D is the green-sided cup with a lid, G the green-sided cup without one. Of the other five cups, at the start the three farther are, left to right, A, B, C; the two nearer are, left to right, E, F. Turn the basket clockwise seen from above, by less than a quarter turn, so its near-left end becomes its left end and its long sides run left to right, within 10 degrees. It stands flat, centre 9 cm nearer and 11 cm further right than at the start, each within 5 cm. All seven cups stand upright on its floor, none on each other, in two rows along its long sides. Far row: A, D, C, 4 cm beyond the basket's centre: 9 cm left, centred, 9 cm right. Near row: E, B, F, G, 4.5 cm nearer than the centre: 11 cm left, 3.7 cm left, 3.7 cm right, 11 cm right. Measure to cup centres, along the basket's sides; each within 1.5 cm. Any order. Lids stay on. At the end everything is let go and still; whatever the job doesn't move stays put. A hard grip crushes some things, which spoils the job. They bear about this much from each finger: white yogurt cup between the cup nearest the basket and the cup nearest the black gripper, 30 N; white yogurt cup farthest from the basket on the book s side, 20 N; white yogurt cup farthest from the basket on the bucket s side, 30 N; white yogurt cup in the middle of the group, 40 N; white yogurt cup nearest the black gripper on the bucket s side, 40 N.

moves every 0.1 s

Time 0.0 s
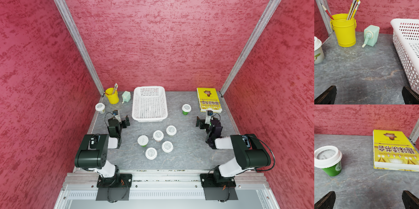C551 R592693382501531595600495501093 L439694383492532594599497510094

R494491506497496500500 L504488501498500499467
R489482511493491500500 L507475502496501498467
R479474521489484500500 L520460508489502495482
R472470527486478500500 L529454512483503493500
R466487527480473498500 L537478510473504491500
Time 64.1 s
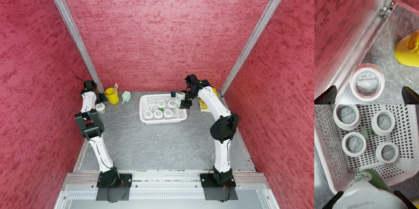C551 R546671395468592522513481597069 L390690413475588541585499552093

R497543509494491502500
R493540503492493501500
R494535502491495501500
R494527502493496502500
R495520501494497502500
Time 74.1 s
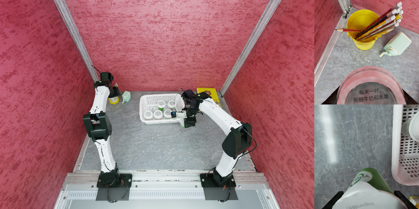C551 R551679358487599502499498600069 L425673414484586548593497537072

R499536469496503503500 L572478493506505499500
R494545487499503505500 L570474494508505499500
R490543503502503507500 L570474496510504499500
R488539509504502508500 L572473500512505499500
R487533511504502508500 L573474501513505498500
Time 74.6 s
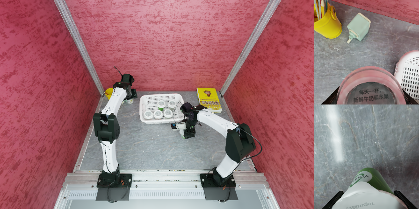C551 R552698350489599496500504600069 L457674412491587549597497525072

R488533510502502507500 L572474502513504497500
R490527509502502506500 L568474504513503497500
R490521508502502506500 L565476505512503497500
R491514506502502506500 L557486509510502497500
R492510505501502506500 L549501510508502498500
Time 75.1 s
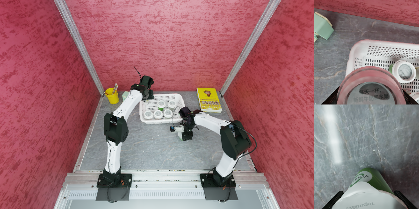C551 R551709352488599497500503600069 L487672411499583556599493513072

R493507504500502505500 L530519510504500500500
R493506502500501505500 L516528510502498501500
R494505501499501504515 L503529510502497501500
R494505501499501504515 L499528509501496501500
R495504500499501504518 L500521509502497500500
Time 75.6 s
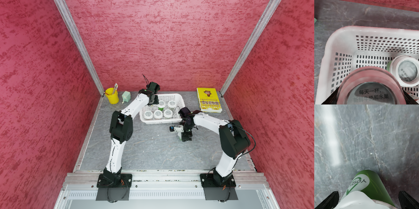C551 R551710353487599498500502600086 L493687411497585552599496512072

R496501499499501504510 L501515510503498500500
R496487498499501504505 L500509509504498500500
R496474498499501504500 L500506508504498500500
R495460499499511505500 L499500507504498500500
R494448502501520506500 L499496507504498500500
